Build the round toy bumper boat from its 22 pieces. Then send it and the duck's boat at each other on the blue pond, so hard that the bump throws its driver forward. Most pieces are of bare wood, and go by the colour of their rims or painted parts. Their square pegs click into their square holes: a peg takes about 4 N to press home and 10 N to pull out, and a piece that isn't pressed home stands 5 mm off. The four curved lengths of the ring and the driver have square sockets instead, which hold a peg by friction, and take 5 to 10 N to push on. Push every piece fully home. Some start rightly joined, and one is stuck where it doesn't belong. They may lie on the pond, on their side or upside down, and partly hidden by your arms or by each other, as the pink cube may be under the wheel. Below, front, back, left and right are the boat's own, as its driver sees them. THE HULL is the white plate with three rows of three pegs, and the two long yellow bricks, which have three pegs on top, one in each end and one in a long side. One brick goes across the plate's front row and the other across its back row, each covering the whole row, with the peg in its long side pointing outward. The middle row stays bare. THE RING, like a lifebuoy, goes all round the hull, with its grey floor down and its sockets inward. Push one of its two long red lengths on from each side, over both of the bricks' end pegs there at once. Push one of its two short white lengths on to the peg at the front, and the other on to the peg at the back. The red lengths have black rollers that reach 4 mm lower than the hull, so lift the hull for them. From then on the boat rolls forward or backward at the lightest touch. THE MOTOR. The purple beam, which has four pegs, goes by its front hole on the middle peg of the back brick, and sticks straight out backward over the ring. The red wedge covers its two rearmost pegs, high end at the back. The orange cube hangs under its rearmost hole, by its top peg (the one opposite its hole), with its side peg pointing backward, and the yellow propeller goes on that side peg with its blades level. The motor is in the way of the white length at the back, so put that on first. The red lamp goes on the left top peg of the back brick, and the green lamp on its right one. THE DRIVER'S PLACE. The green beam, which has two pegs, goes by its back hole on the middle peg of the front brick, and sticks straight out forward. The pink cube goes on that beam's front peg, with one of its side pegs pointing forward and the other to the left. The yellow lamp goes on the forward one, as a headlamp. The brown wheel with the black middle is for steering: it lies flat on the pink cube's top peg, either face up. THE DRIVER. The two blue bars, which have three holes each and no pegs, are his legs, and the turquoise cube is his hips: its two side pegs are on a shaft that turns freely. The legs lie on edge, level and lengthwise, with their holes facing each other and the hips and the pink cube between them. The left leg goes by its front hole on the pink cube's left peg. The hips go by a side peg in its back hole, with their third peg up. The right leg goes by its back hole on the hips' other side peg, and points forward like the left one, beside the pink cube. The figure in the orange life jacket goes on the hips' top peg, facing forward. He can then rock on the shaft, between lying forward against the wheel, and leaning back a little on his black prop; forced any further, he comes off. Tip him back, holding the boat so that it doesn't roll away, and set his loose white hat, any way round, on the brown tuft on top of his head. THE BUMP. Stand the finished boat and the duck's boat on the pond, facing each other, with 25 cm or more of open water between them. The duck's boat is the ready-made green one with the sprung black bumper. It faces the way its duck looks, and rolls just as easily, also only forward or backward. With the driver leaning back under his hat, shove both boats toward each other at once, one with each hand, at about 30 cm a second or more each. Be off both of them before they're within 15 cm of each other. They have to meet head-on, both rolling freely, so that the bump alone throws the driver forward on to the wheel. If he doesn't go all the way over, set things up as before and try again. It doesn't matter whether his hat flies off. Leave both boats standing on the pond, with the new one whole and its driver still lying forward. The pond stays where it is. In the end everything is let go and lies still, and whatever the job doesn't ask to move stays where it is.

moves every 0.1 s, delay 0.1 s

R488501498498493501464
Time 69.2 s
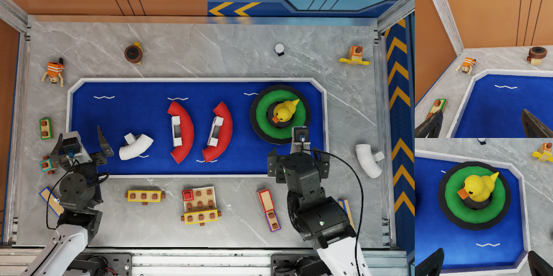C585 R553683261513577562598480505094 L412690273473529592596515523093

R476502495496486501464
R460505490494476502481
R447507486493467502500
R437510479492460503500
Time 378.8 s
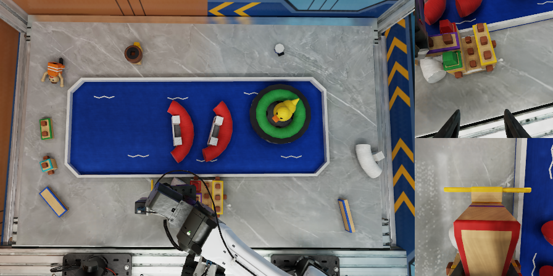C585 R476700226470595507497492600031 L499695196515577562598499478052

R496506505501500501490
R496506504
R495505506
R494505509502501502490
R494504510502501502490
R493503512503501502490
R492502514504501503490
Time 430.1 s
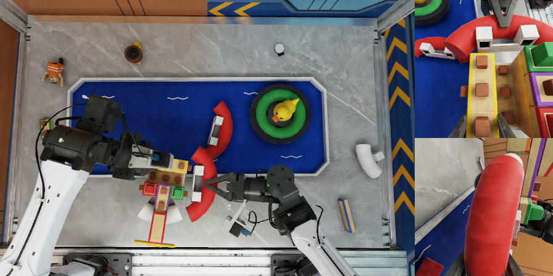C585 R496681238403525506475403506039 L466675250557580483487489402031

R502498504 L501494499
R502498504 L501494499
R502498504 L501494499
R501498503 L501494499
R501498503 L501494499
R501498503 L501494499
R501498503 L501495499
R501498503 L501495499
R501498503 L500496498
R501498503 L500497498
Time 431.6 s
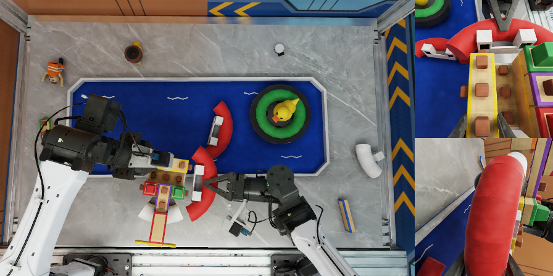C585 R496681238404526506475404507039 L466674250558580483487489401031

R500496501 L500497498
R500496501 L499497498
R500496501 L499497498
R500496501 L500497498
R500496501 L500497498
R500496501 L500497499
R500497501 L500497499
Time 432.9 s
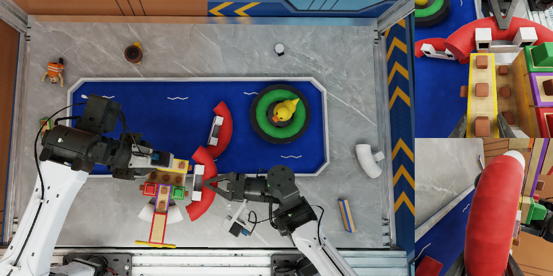C585 R496680239404525508475403506039 L466674250557580483487488401031

R495500503 L500498499
R496503501 L500498499
R497503500 L500498499
R495503500 L501498499501500499490
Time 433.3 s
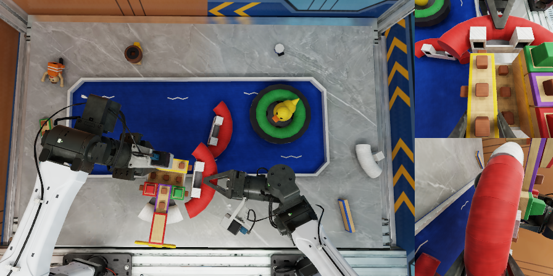C585 R496679241404526510475403507039 L466674250558580483487488401031

R493502500 L501498499
R492502500 L502499499
R492502501 L502501499
R493502500500499500490 L502502500499500499490
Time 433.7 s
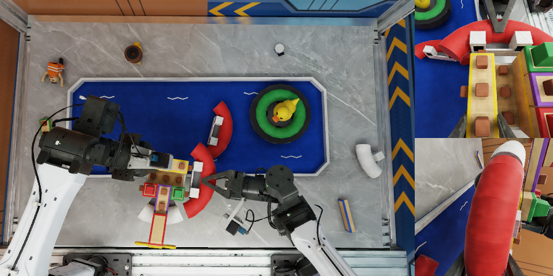C585 R495679240404526510475403507039 L466673250558580484487489401031

R494501500501498501490 L502502500
R495502499 L502502500
R497503499 L502502500
R497503499 L502502499
R497503499 L502502500
R497503499 L502502499
R496503499 L502502499
R497503499 L502502499
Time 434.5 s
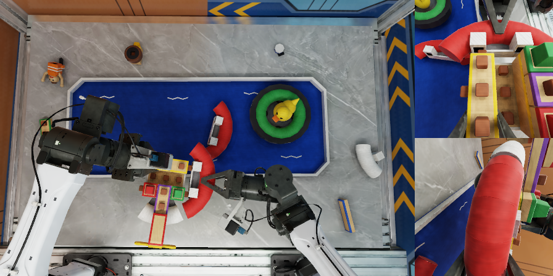C585 R495679241404525509475403507039 L466672250558580484488490401031

R498502498 L503502499
R498502498 L503502499
R498502498 L503502499
R498502498 L503502499
R498502498 L503502499
R498502498 L503502499
R498502498 L503502499
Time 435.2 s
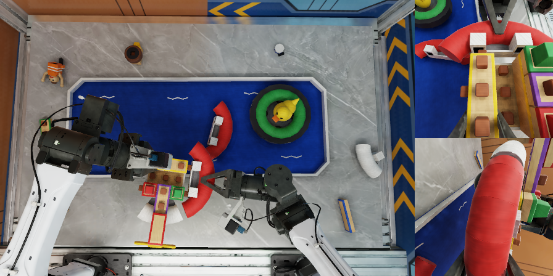C585 R494679241404525509476403506039 L466673250558580484488490401031

R498501497 L503502499
R499501497 L503501499
R499501498 L504501499
R498500495499498500490 L506498501501501497490
R497499493499497500490 L508495503502500495490
R496498492499496500490 L509494504502500495490
R495499488498495500490 L510493507503500494490
R494500484497494500490 L512491509505500493490
R494500482497493500490 L512491511505500492490
R494501479496492499490 L512490513506499492490
R493502476495491499490 L513489514507499492490
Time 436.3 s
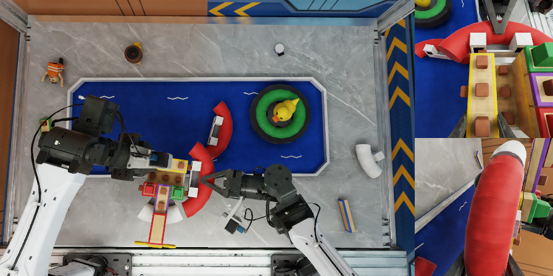C585 R494679241404525509476403506039 L466673250558580484488489401031

R493503474495490499490 L513488516508499491490
R493502474495490500490 L513487518508499491490
R494502477495491500490 L513488516508499491490
R494501478496491500490 L513488515507500491490
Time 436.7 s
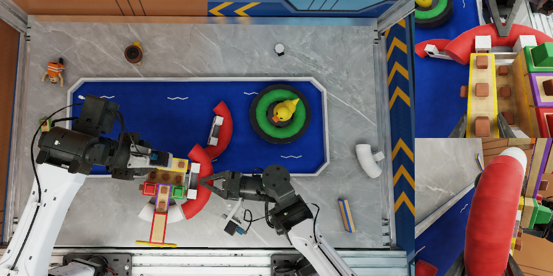C585 R494680240404525508475403507039 L466673250558580485489489401031

R494501482497493500490 L511490511506500493490
R494500487497495500490 L509492508504500494490
R494499490498497500490 L508493505503501495490
R494498494499498500490 L506495502502501496490
R493497498500500500490 L505496499501501497490
R492495501501501500490 L505497497500502498490
R492495502 L505498497
R492493501501500500490 L508495497499502496490
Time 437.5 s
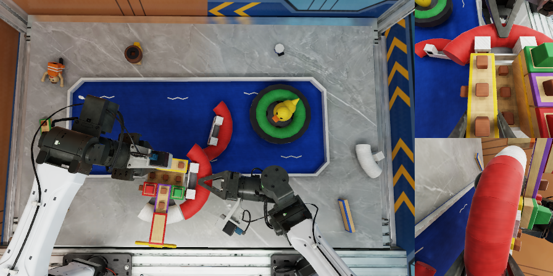C585 R492679240404525508475403507039 L466673250558580484488489401031

R492491501503500501490 L512494496499502494490
R492490501503500501490 L514493496499502493490
R492488500504499502490 L517491495499502491490
R491485500506498503490 L521489495498503490490
R489483500507498504490 L524488494498503488490
R488480499508497504490 L528486493498504486490
R488480499508497504490 L528486493498504486490
R487477498509497505490 L531484492497504484490
R485475498510496506490 L534482491497504482490
R484472497511496506490 L538480490496505481490
R483470497512495507490 L541478489496505479490
R481467496513494508490 L544476487495506477490
R480464495514494509490 L547474486495506475490
R479462495515493509490 L550472485494507474490
R478459494516493510490 L553470484493507472490
R476456493517492511490 L556468482493508470490
R475454492518492512490 L559465481492508468490
R474451492519491512490 L562463479492509467490
R474451492519491512490 L562463479492509467490
R474451492519491512490 L562463480492509467490
R474451492519491512490 L562463480492509467490
R474451492519491512490 L562463479492509467490
R474451492519491512490 L562463479492509467490
R474451492519491512490 L562463479492509467490
R474451492519491512490 L562463479492509467490
R474451492519491512490 L562464479492509467490
R474451492519491512490 L562463479492509467490
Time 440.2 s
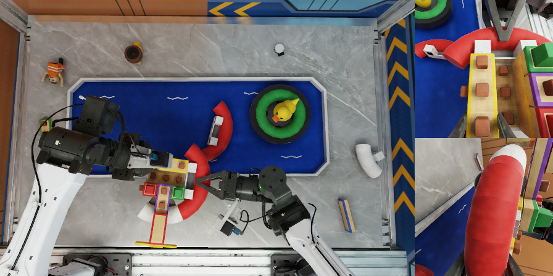C585 R492679240404525508475403507039 L466673250559580484489489401031

R474451492519491512490 L561464479492509467490
R474451492519491512490 L561463479492509467490
R474451492519491512490 L562463479492509467490
R474451492519491512490 L562463479492509467490
R500500500500500500490 L500500500500500500490
hold
R500499499 L502499499
R499499499 L503499500
R497496498502499502490 L507497499500501497490
R496493498502498503490 L511496498499501495490
R494491499503498504490 L514494497498502493490
R494490498503498504490 L515494496498502493490
R493487498504497504490 L518492495498502491490
R492484498505495503490 L522490494498503489490
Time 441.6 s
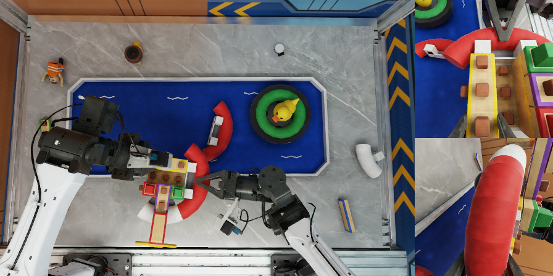C585 R491679240403525508476403507039 L466673250558580485489489401031

R491481498506494502490 L526489493497503487490
R490478498507493502490 L529487493497503485490
R490479497507493502490 L529487493497504485490
R488476495508493503490 L533485491497505484490
